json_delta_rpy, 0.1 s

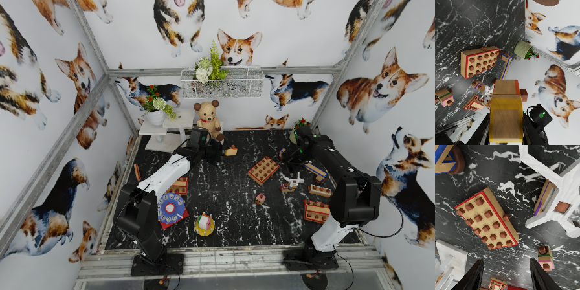R 362 -266 142, 21 21 -96, -95 -20 -25, 52. L 391 15 236, 41 -76 -50, 59 -21 78, 31. Camera -130 71 884, 65 -2 -76, -3 -100 0

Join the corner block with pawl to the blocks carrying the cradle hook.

{"right": {"position": {"x": 0.3, "y": 0.5, "z": -1.8}, "rotation": {"roll": -0.1, "pitch": 0.5, "yaw": -1.7}, "grip": 0.56}, "left": {"grip": 0.00}}
